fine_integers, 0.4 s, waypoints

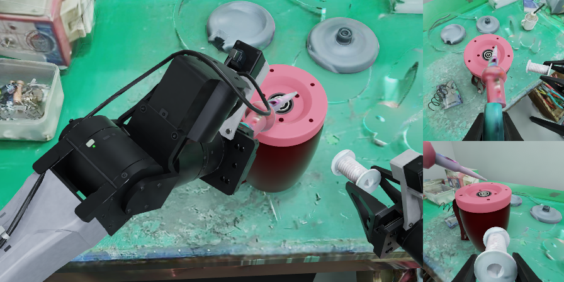R 369 -195 172, 83 54 -16, 54 -84 -1, 41. L 362 -14 293, 59 -40 -70, -55 -83 1, 21. Camera -2 3 855, 54 2 -84, 1 -100 -1
36886,-19520,17171,-20611,-5971,-17424,4138,36204,-1414,29346,25802,-7752,10896,2080

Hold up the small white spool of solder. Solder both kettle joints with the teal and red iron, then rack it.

36965,-19501,17291,-20599,-5972,-17456,0,36380,116,29082,26265,-7558,10711,0
